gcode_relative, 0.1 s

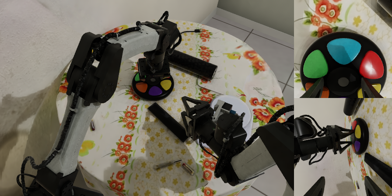R 326 -9 108, 70 69 -16, -11 -11 -99, 64. L 475 131 46, 22 9 -97, 38 -92 0, 61. Camera -120 -2 719, 59 15 -80, 26 -97 0

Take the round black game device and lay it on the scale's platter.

T1 G91 G1 X0.0 Y0.0 Z0.0 A0.0 B0.0 C0.0 S62.5
T2 G91 G1 X0.4 Y0.0 Z-0.1 A-0.1 B-0.2 C0.0 S49.8
